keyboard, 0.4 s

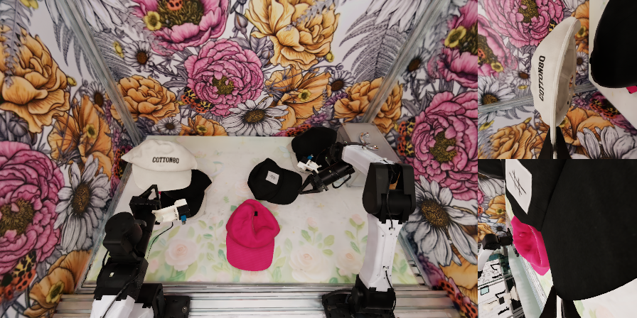R 246 702 428, -78 58 -22, 53 81 25, 6. L -251 535 334, -3 11 99, -13 98 -11, 3. Camera 795, 0 76 64, 100 0 0

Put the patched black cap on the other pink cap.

R> f2 x6 L> x3
